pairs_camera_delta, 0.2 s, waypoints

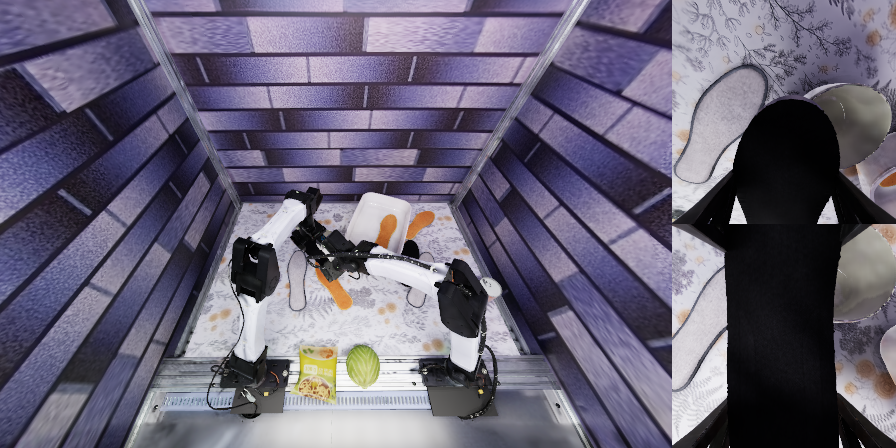R -13 155 778, -32 27 91, 74 -53 42, 78. L -100 75 821, 3 60 80, 73 -56 39, 76. Camera 798, 0 -64 -77

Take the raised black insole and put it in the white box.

R: position x=-1 y=-1 z=-2 rotation rx=+0.0 ry=+0.0 rz=+0.4 grip=-9 | L: position x=+0 y=+1 z=+1 rotation rx=-0.2 ry=+0.0 rz=+0.3 grip=-4
